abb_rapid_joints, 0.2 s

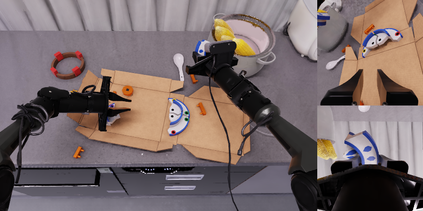R joints 14 95 -66 -38 -9 43, 491 -153 200, 90 31 -30, -29 95 10, 35. L joints -5 99 -63 -71 57 -28, 358 88 122, 24 -83 -51, -79 13 -60, 21. Camera -8 -2 711, 52 -2 -85, -3 -100 0
T_ROB_R: MoveAbsJ [14.5,95.3,-65.9,-37.8,-8.8,42.7], vmax, fine, tool0;
T_ROB_R: g_MoveTo 34.5;
T_ROB_L: MoveAbsJ [-5.2,99.0,-62.8,-70.9,56.9,-28.3], vmax, fine, tool0;
T_ROB_L: g_MoveTo 20.9;

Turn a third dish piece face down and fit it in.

T_ROB_R: MoveAbsJ [15.8,93.0,-61.1,-50.7,-31.3,43.5], vmax, fine, tool0;
T_ROB_R: g_MoveTo 0.0;
T_ROB_L: MoveAbsJ [-6.2,102.6,-63.5,-82.8,67.7,-30.7], vmax, fine, tool0;
T_ROB_L: g_MoveTo 21.6;
